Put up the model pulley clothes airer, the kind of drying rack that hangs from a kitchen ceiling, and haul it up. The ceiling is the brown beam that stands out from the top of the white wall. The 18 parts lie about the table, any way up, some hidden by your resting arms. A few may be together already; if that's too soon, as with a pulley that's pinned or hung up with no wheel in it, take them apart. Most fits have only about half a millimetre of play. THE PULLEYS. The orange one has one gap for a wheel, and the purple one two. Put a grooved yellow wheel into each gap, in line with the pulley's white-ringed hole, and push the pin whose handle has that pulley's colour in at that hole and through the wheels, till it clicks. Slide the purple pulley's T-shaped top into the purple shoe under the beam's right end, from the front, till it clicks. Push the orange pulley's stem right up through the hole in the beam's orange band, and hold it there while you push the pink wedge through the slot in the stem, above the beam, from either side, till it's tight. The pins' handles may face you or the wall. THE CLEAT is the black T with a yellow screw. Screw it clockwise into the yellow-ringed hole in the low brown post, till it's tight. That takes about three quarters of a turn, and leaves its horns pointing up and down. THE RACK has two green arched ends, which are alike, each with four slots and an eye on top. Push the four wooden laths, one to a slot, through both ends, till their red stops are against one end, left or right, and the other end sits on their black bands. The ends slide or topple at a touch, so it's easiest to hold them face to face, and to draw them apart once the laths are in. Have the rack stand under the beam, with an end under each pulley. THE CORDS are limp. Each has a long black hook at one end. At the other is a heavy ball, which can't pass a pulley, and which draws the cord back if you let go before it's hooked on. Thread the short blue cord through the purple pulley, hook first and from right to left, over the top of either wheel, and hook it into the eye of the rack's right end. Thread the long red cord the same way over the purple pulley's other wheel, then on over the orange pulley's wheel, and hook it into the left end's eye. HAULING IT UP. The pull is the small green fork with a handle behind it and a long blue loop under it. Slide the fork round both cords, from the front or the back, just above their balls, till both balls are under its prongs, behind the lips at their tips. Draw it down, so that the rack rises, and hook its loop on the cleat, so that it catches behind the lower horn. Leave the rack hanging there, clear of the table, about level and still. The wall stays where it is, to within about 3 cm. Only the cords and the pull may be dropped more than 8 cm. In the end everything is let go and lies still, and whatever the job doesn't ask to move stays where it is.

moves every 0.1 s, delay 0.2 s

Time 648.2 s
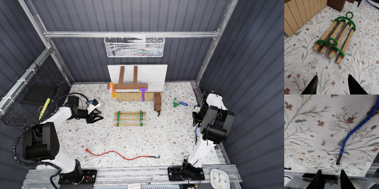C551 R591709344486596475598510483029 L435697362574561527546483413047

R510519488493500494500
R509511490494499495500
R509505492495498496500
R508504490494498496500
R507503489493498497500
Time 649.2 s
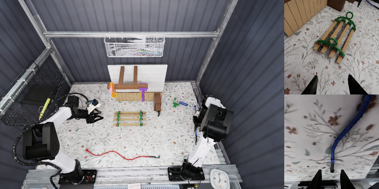C551 R595717341493595470598501478029 L435697362574561527546483413047

R499499497
R499499499
hold
hold
hold
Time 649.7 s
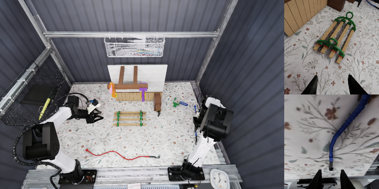C551 R595717340493594466598500478029 L435697362574561527546483413047

R499503499
R499507497
R498511495
R499513497
R501512501
R502511504503500499500
R502511504503500498500
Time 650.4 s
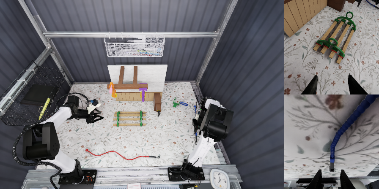C551 R594720336491593464598501478029 L435697362574561527546483413047

R502512503503500499500
R501512502
R502511503
R502509504503500499500
R502506504
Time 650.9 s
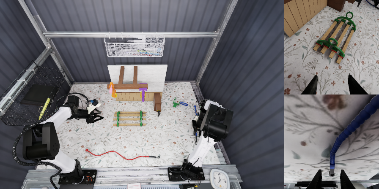C551 R594723336491593464598501478029 L435697362575561527546483413047

R502505504
R502504504
R502504504
R501504504
R501503503
